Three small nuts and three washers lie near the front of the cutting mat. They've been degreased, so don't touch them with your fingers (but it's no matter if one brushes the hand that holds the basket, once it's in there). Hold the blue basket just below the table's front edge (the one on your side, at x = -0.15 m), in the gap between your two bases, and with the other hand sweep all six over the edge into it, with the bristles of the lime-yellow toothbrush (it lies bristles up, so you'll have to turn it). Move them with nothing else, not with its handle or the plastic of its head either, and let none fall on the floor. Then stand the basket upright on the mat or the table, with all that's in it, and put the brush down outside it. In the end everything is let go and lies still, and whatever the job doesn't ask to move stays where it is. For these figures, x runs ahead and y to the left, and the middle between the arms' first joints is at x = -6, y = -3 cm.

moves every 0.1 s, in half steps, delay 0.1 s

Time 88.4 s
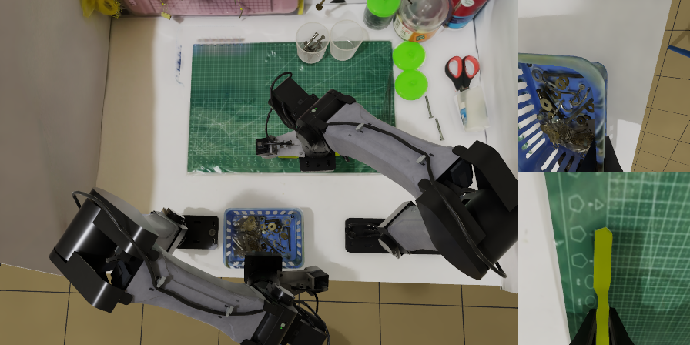C580 R519710294501600503495497600013 L494706238497595532500532405003

L516506501499502492497
L516506501499502492497
L514504500497502492497
L512504498497502494497
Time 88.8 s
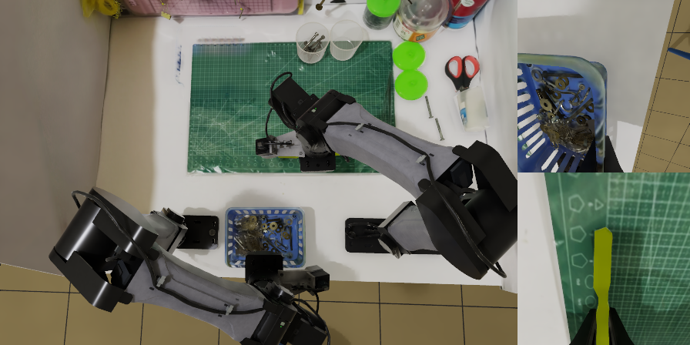C580 R519710294501600503495497600013 L495707239498595532500532405003

L508502499
L508502497
L504502497
L502500498
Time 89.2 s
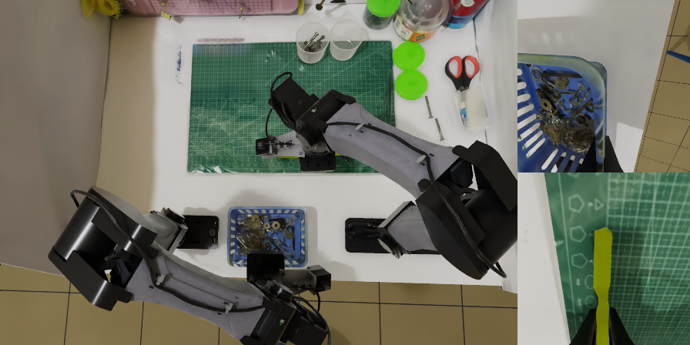C580 R519711294501600503495497600013 L496707239500595532500532405003

hold
L501500496
hold
L501500496
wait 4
R502500498500500500524 L502500498500500500529
